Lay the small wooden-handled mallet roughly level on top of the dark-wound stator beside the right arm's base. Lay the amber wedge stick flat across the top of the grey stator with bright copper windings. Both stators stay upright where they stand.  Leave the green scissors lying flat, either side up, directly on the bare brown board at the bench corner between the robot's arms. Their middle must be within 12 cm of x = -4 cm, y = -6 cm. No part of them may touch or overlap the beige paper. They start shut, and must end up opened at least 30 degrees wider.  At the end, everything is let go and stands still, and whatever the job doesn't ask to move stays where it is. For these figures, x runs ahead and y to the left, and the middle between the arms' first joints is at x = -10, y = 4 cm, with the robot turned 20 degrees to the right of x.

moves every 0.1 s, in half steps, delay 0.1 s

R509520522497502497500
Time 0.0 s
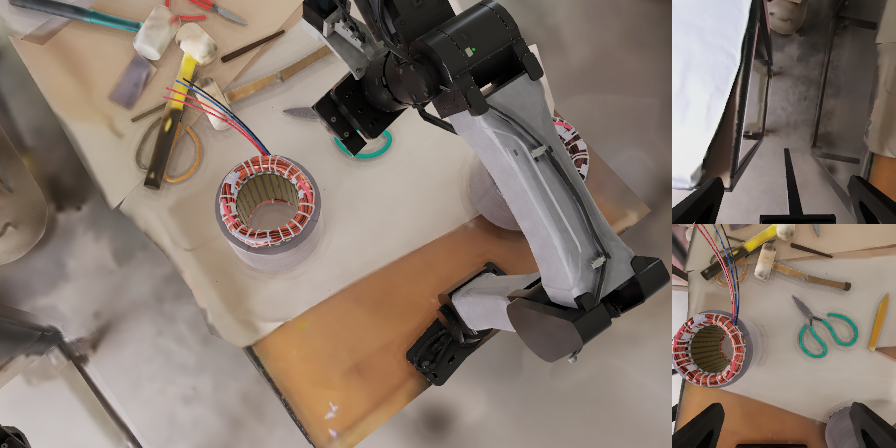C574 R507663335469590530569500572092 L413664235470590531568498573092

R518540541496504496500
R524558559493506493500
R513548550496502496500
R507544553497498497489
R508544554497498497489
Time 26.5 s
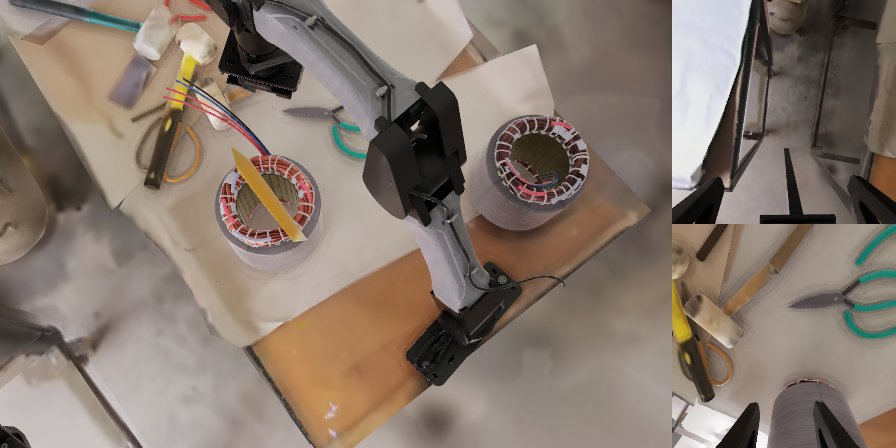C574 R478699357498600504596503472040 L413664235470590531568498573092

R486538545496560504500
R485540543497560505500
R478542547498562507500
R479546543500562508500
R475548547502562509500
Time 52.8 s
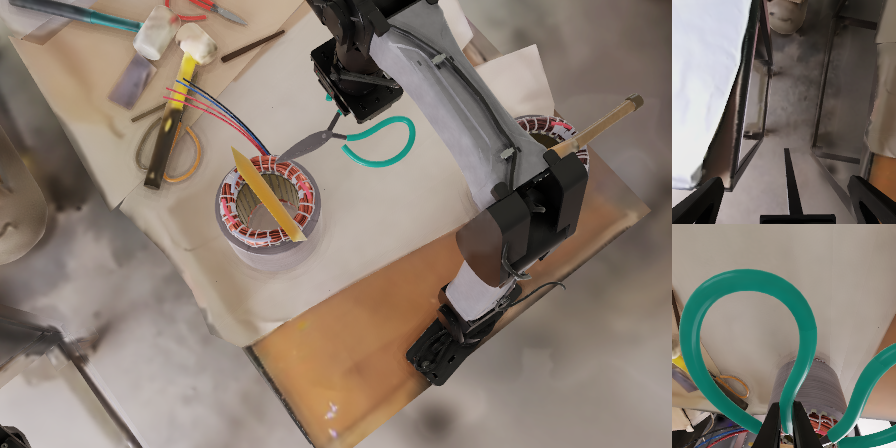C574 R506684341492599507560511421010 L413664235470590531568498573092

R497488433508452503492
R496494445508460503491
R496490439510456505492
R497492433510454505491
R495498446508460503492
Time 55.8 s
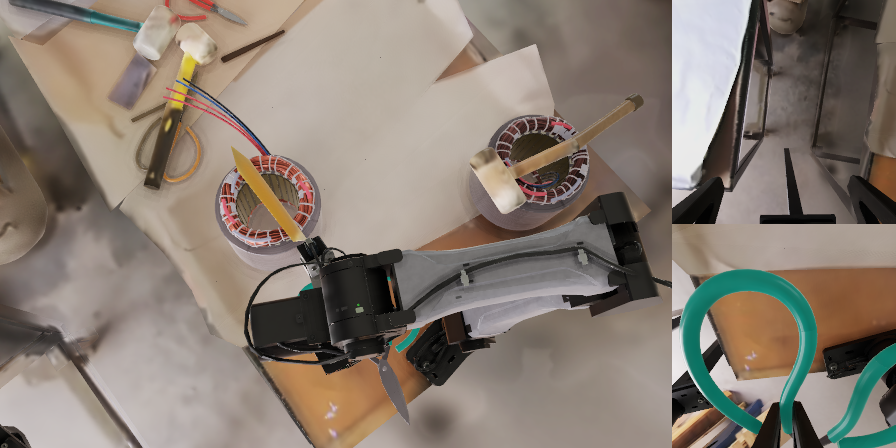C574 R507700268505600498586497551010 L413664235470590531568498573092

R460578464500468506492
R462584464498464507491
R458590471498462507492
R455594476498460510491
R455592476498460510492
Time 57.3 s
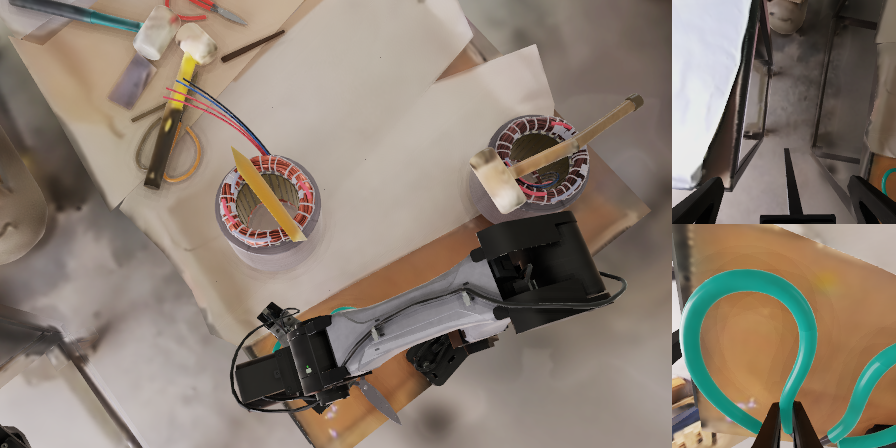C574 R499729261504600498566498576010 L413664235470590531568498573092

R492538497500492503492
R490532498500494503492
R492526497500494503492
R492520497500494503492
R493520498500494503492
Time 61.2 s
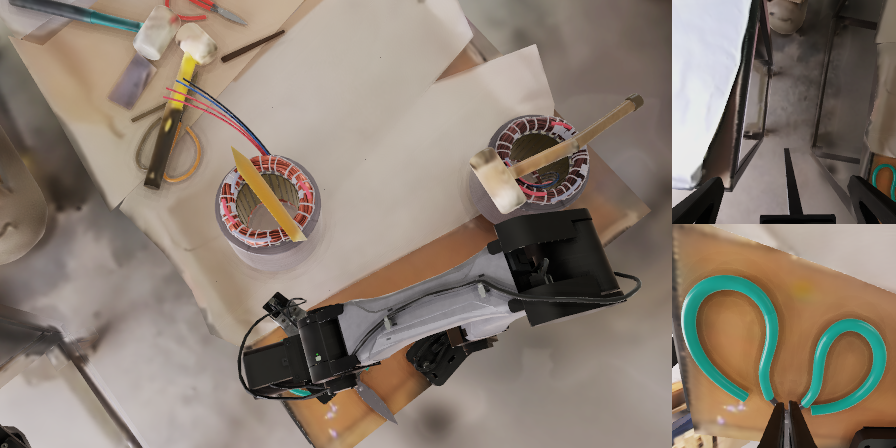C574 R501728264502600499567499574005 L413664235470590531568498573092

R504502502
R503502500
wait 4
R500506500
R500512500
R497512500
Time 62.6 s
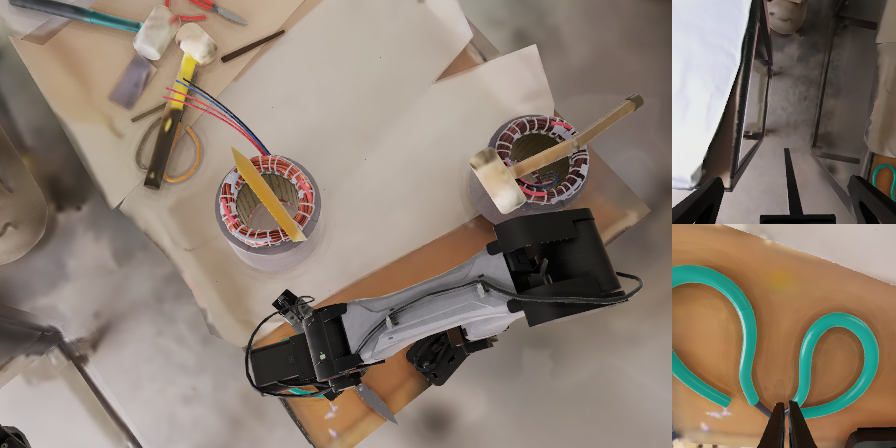C574 R504731265505600500568497573005 L413664235470590531568498573092

R483520496
R483520496
R482520495
R483522496
R483524496
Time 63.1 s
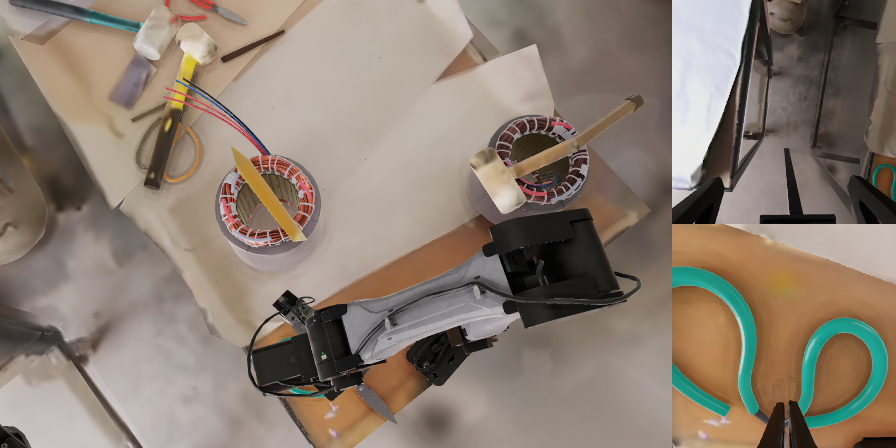C574 R504733265504600500568497573005 L413664235470590531568498573092

R483524496
R483524496
R483524496
R483524496
R483524496
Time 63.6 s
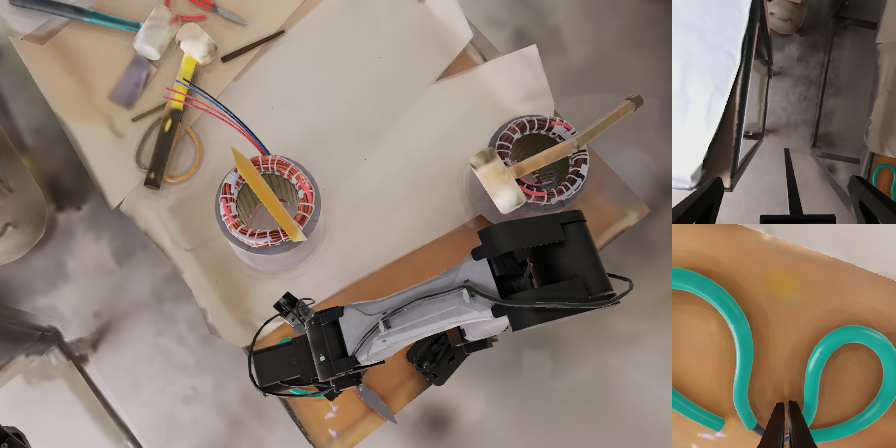C574 R504736265504600500568497573005 L413664235470590531568498573092

R500500500500500500500
hold
R500498500
hold
R500496500500500500510
R500496500500500500510
R499496499500500500524
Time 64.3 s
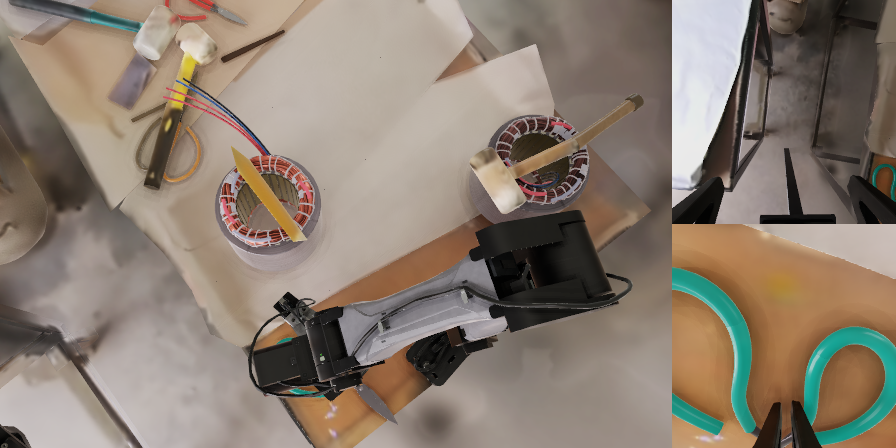C574 R504736265504600500568497573011 L413664235470590531568498573092

R499496499500500500519
R500496500500500500510
R496496498
R496496498
R496496498
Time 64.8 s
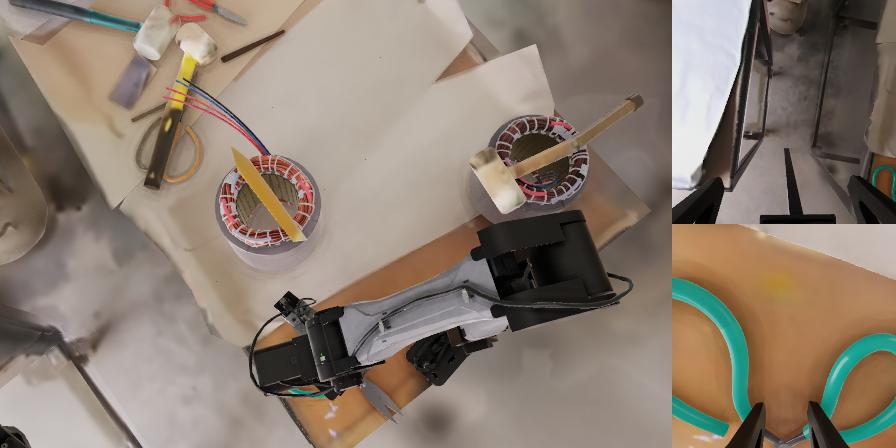C574 R504736265504600500568497573032 L413664235470590531568498573092

R496496498499500501514
R496496498499500501514
R495498497499500501508
R495498497
R495498497
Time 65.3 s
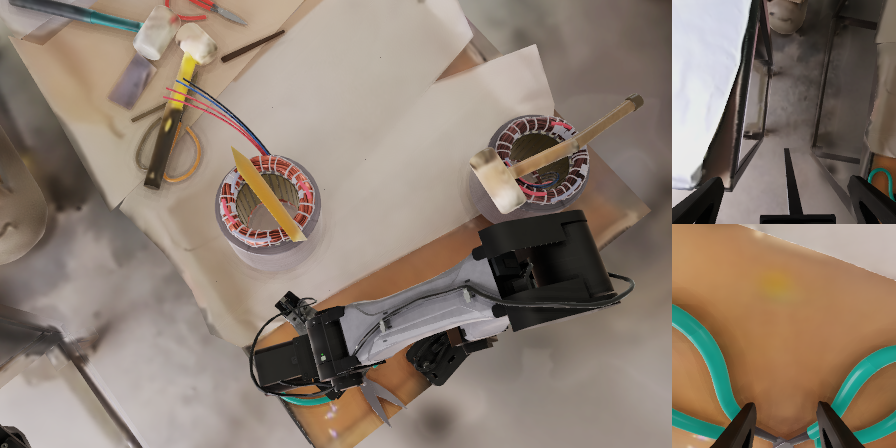C574 R504736265505600501568496573045 L413664235470590531568498573092

R495498497
R495498497499500501514
R495498497499500501514
R497500497499500501508
hold
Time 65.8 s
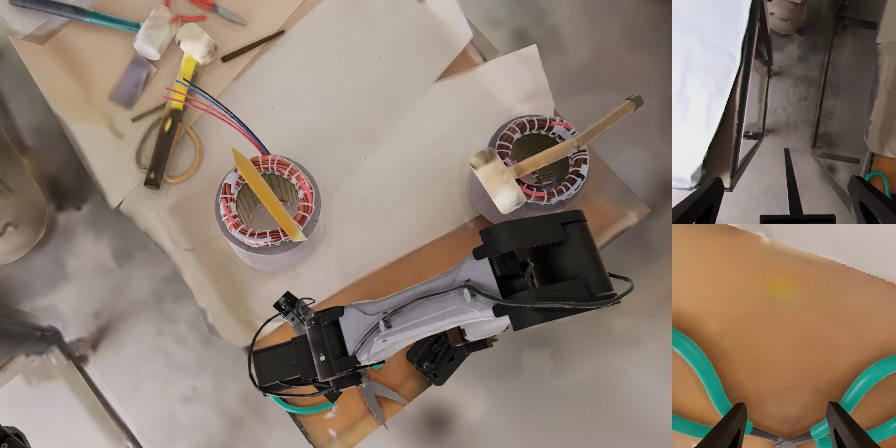C574 R503735265504600500568497573059 L413664235470590531568498573092

hold
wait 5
R502470496500500500494
R503440495500500500494
R509410489
R516396485
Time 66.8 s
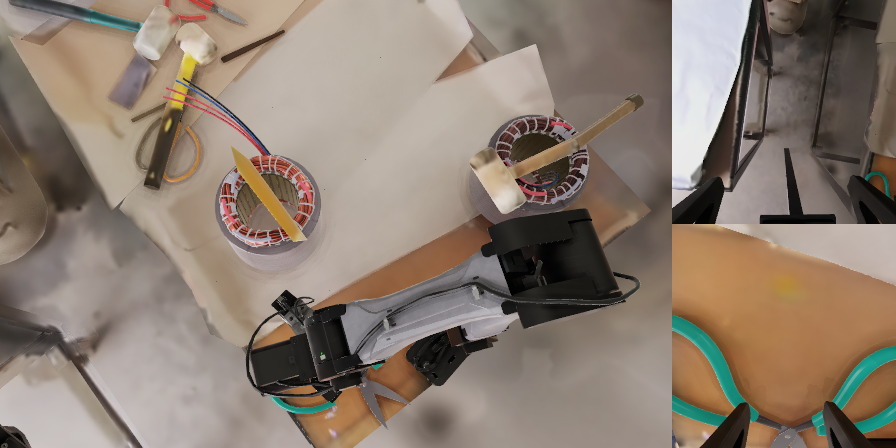C574 R501728264501600499569500572054 L413664235470590531568498573092

R536398481503498492500
R548402481505500488500
R546436491505502488500
R537466502505504488500
R531490510505504488500
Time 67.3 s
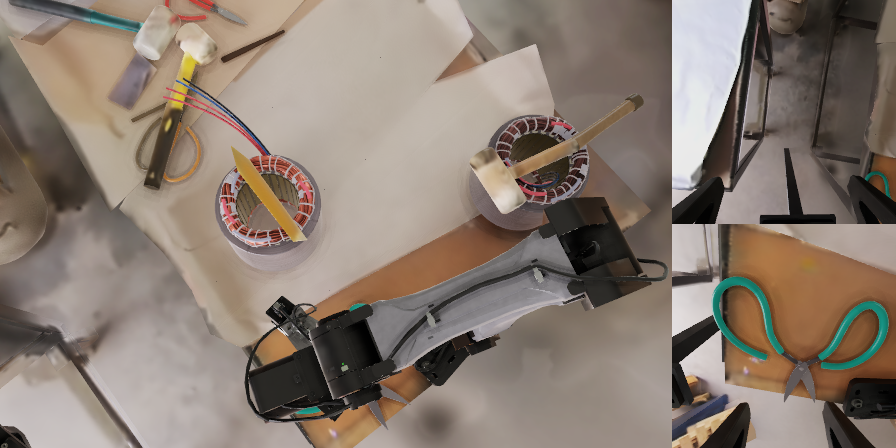C574 R503713259499600498568502573054 L413664235470590531568498573092

R521496508505502490500
R512496505503500495500
R510496505
R507496502
R504496502
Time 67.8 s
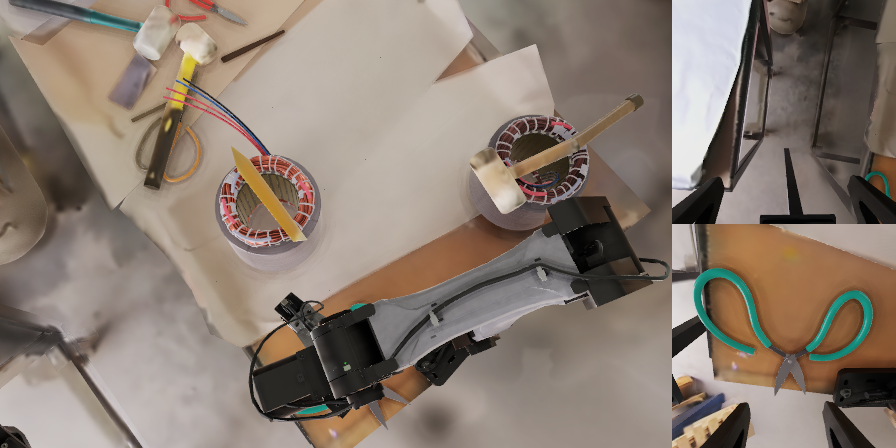C574 R506712260504600499569498572054 L413664235470590531568498573092

hold
hold
hold
hold
hold
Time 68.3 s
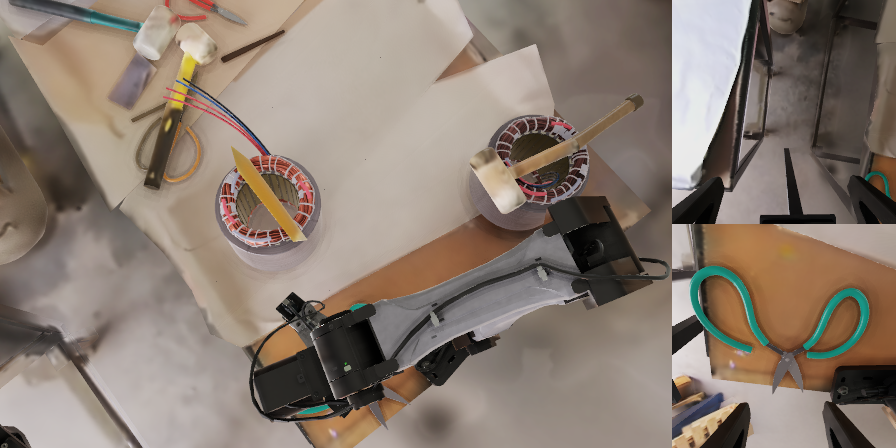C574 R507712260504600500569497572054 L413664235470590531568498573092

hold
hold
hold
hold
hold
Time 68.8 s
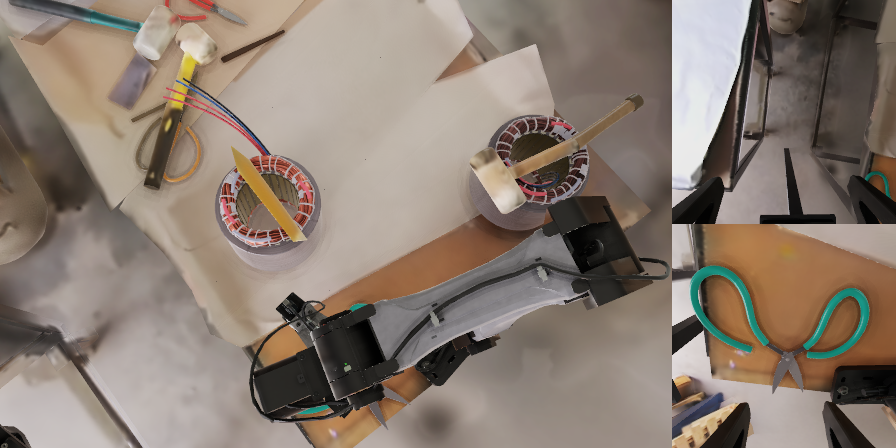C574 R507712260504600500569497573054 L413664235470590531568498573092

hold
hold
hold
hold
hold
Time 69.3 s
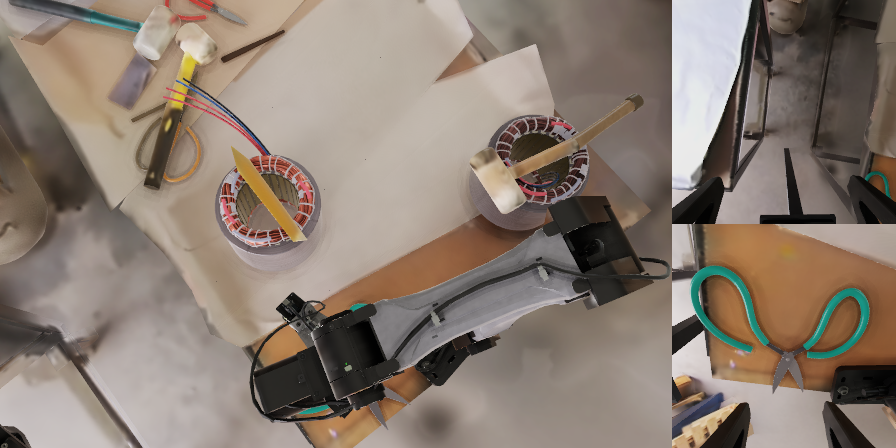C574 R507712260504600500569498573054 L413664235470590531568498573092

done
